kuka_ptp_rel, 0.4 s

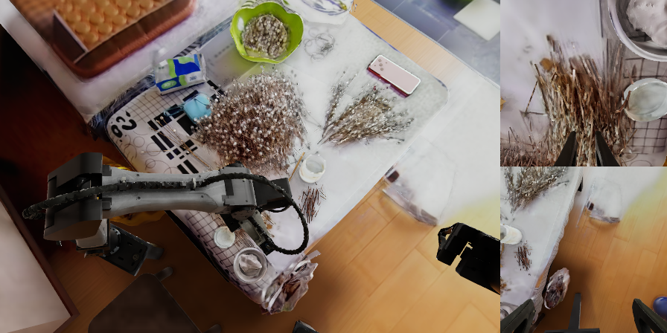R joints -14 78 99 -83 -5 -11, 280 -361 311, 47 -2 -88, -3 -100 1, 93. L joints -55 110 80 -58 0 66, 210 17 57, 3 -2 -100, -86 50 -3, 19. Camera 95 -54 786, 31 15 -94, 43 -90 0

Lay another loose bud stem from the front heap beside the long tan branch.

L: PTP_REL {A1 -0.38, A2 1.45, A3 -0.75, A4 0.45, A5 -0.22, A6 -0.33}
L: GRIP(18.7)
